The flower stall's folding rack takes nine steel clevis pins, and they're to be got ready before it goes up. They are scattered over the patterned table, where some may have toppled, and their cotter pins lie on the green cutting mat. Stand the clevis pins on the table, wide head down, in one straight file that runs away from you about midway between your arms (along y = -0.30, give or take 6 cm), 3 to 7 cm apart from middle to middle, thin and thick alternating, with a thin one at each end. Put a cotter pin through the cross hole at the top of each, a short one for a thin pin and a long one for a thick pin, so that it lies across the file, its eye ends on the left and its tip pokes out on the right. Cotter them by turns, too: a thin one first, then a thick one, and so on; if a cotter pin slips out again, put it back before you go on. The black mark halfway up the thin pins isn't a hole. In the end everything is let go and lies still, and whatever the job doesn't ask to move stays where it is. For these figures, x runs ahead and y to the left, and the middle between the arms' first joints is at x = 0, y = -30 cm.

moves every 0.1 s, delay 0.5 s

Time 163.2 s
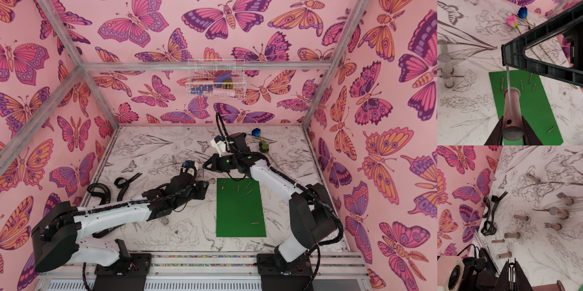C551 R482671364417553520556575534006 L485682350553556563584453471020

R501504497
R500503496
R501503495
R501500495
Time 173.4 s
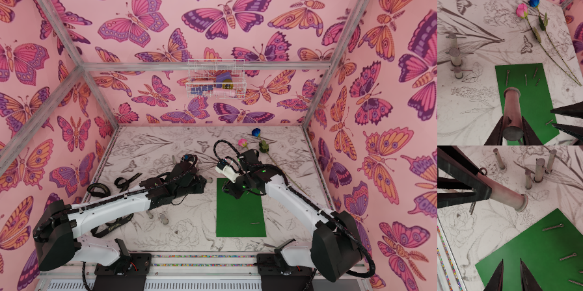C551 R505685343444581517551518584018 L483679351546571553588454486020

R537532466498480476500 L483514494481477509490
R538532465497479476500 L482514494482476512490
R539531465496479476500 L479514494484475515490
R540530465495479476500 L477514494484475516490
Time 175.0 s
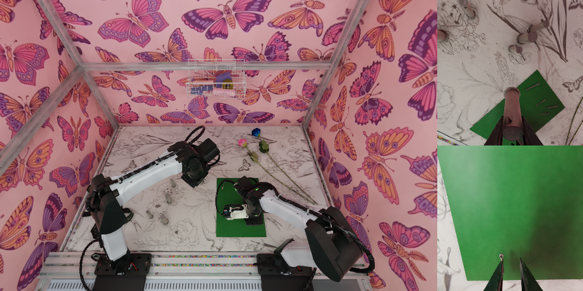C551 R529713324496600505493495600018 L477680355501597525560480577020

R510505486495500496500 L485549494488496509490
R506502492497500497500 L487546497490498508490
R503500496 L488542499491498507490
L487538499491499508490
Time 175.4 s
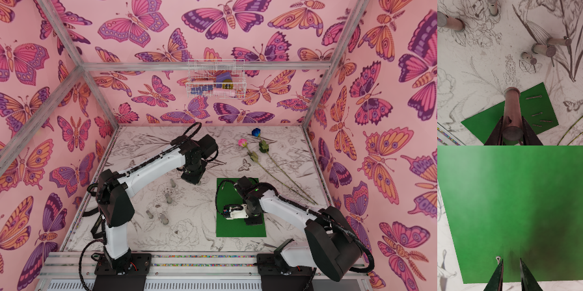C551 R530714324497600505493495600018 L474685356498599515542488590020

L487533498491500508490
L486529497491501508490
L485526495491501508490
L485522491490501509490
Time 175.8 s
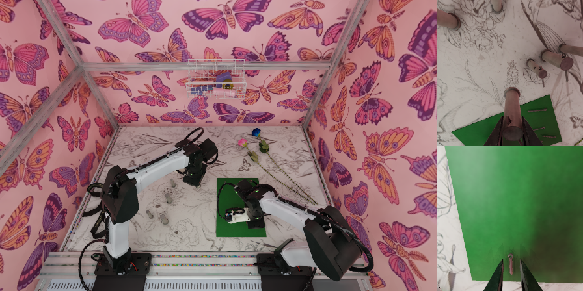C551 R532716321501600501492499600018 L473695359497599512539490592020

L485520490490502509490
L485519490490502509490
L485517493491502508490
L485515496491501508490
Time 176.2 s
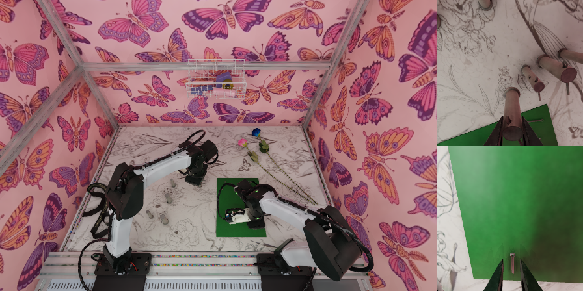C551 R533716320501600500492500600018 L474700363497599513537489592020

L486514496491501508490
L487513493491501508490
L486513489490502508490
L486513486490502508490
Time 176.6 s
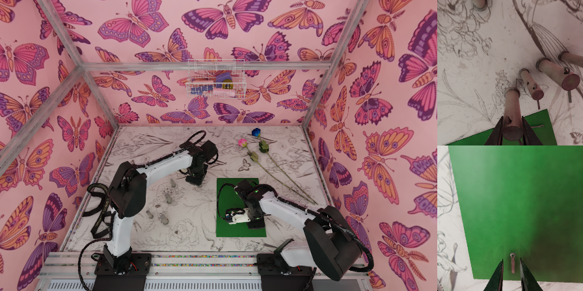C551 R532716320501600500492500600018 L474703364497599512538490592020

L486512486490502508490
L485512486490502508490
L485512486490501508490
L485511485491501508490
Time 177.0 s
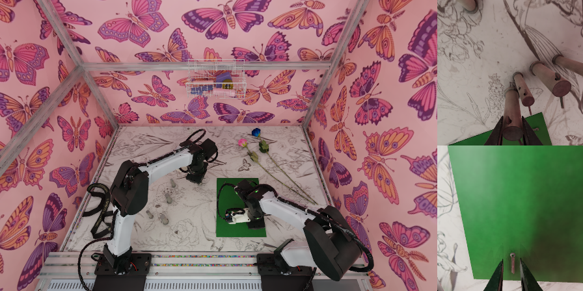C551 R532716320501600500492500600018 L474703366497599513537489592020

L487507486492501507490
L490502488494501505490
L493500491496500504490
L495500494498500502490
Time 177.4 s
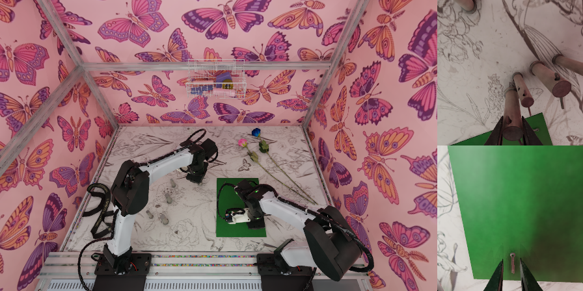C551 R532716320501600501492500600018 L473705366496599511538491592020

L498500497
hold
hold
hold
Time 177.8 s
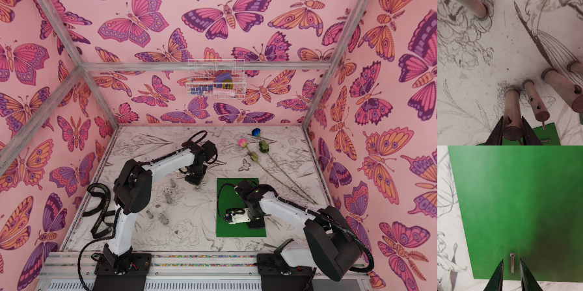C551 R532716320501600501492499600018 L471706364491599505539499592020

R500503501499499501500 L499503499499500501490
R499507502 L499507498
R499508501 L499507498
R499509500 L499506498
R500507499 L499506499499500502514
R500505500 L499506499499500502513
R500504499 L499506499499500501512
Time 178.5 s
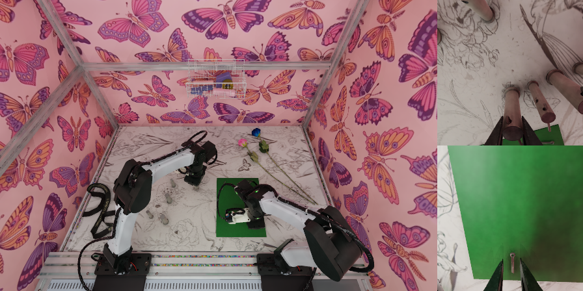C551 R532716320501600501492499600018 L470706363490599504539500592020

R500504499 L499505500
R500504499 L499505500
R500504499 L499505499
R500503498 L501489501503500498500
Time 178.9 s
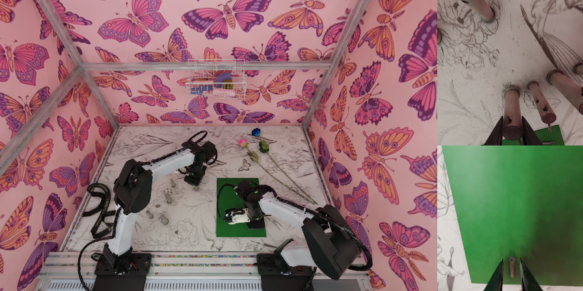C551 R532717321500600501492499600018 L470707363490599504539500592032

R500502499 L502473503506500495500
L503460505509499492500
L499446506511502491500
L495437505512504490500
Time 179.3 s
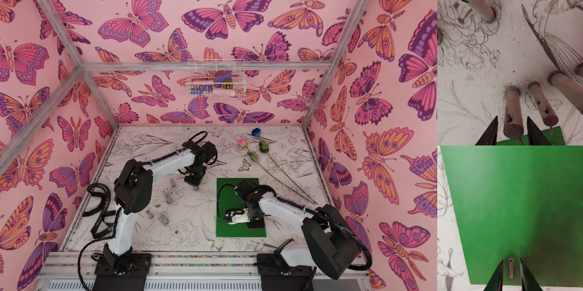C551 R532717321501600501491499600018 L470707363489599504539501592032

L493444504510505491500
R500502500 L480458503504511495500
R500503500 L470470502499517498500
R500505500 L463479501496522500500
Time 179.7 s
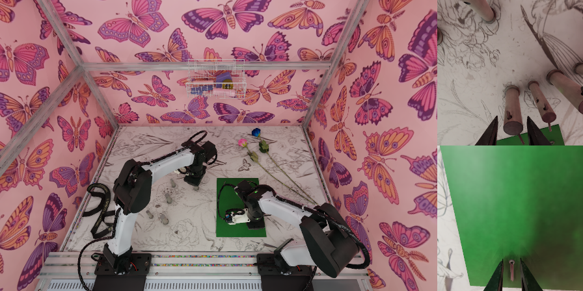C551 R532718321500600500491500600018 L470703363492599507539497592032

R500505500 L461482500495525500500
R500504500 L462483497495527499500
R499502501 L463485496494528499500
R499502501 L463492496494529498500
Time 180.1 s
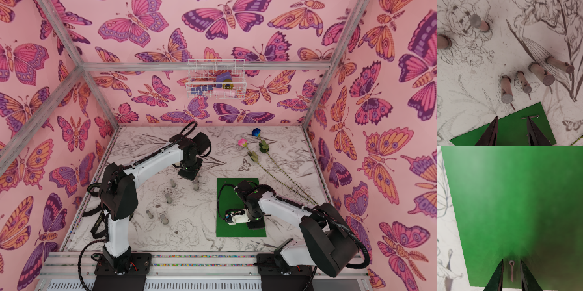C551 R532718320500600499491501600018 L466691365498599512546490588032

R499502501 L466497496495528498500
R499502501 L476498495497522498500
R499502501 L489501496500516497500
R499502501 L498502498502511496500
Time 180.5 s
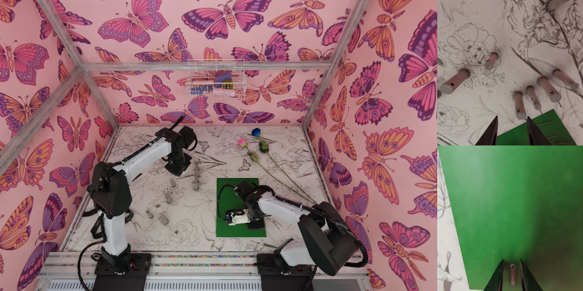C551 R532719320500600499491501600018 L453690367497600505563498578032

R499502501 L502505500503507496500
R500502501 L503503504505504496500
R500502501 L504501505506503496500
R500502501 L504500505506502496500
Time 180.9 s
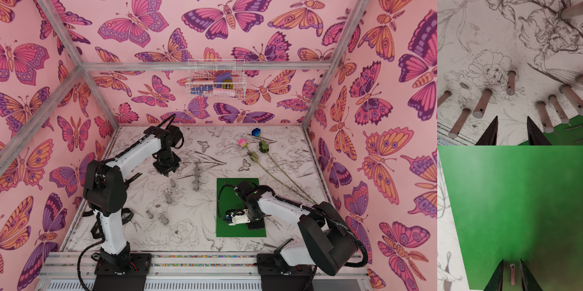C551 R532719320500600499491501600018 L442694367496600497577505564032

R499502501 L504499506506502496500
R499502501 L504498506506501496500
R500502501 L504498506506501496500
R500502501 L504497505505501496500
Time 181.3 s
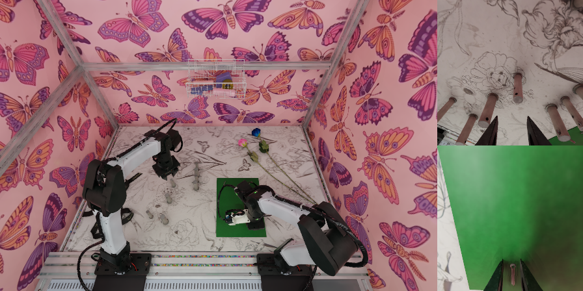C551 R532719320500600499491501600018 L442698365496600495580506559032

R500502501 L504495505505501496500
R499502501 L504492506505501496500
R499502500 L503492505505501497500
R500502501 L503491504504500497500
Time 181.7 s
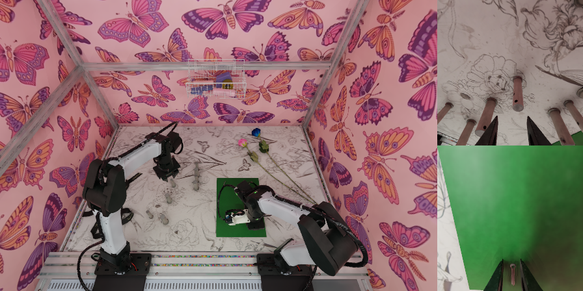C551 R532719320500600499491501600018 L442701365497600495581505559032

R500502501 L503491504504500497500
R500502501 L502491503504500497500
R500502500 L502492502503500498500
R500502501 L501494502
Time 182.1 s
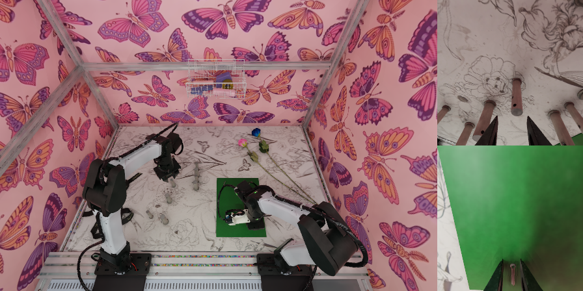C551 R532719320500600499491501600018 L442702365497600496581504558032

R499502500 L500498501
R499502501
R500502501
R500502501
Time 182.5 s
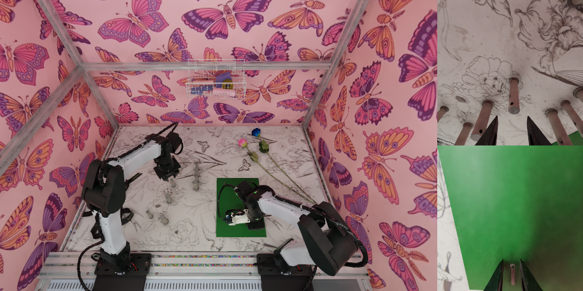C551 R532719320500600499491501600018 L443701366499600499581501558032

R500502501
R500503500 L499509501500494500500
R499504500 L499517502500488500500
R499504500 L499522501500489500500
R500504501 L499525500499491500500
R500504501 L500519501499495500500
R500503501 L501514501499496500500
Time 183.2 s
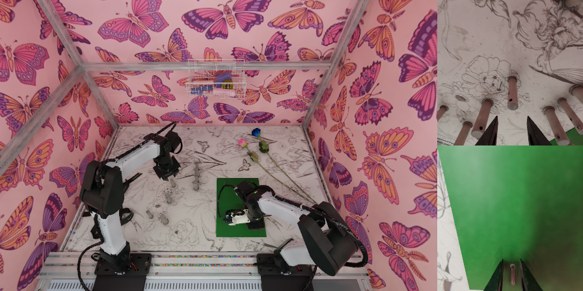C551 R532719320500600499491501600018 L443700366500600500581500558032

R500504500 L500512500499497500500
R500503501 L500512498498497501500
R500504500 L499511497497498501500
R499504500 L499510497497498501500
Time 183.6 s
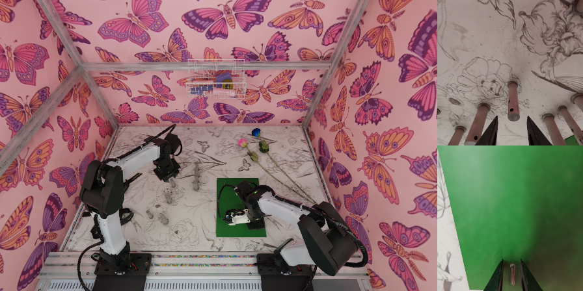C551 R532719320500600499491501600018 L442704366501600501577499564032

R500504500 L499509497497498501500
R500504501 L499508497498499501500
R500504501501500500482 L500505498498499501468
R500504500501500500482 L500502499499500500468
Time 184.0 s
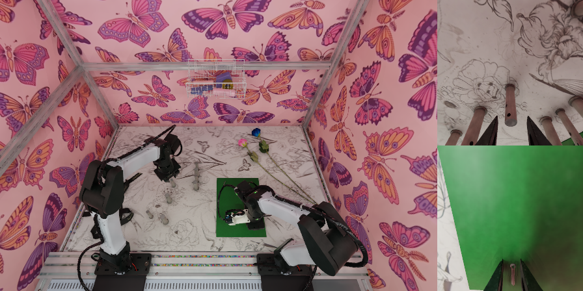C551 R532719320500600499491501600018 L442705367501600502576498565032

R501504498500500499494 L500500500500500500487
R501503498 L500500500500500500487
R502503498 L500500500500500500487
R502504498
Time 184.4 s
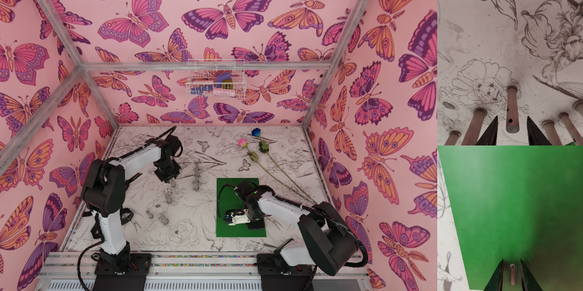C551 R532719321500600500491500600007 L442707366500600500575500566014

R502480498 L500481500
R502457497 L500461500
R496444504500505503497 L500443500
R489437512502511508497 L500433499
R487453512500515510497 L498435493
R489467509498518510497 L496438488
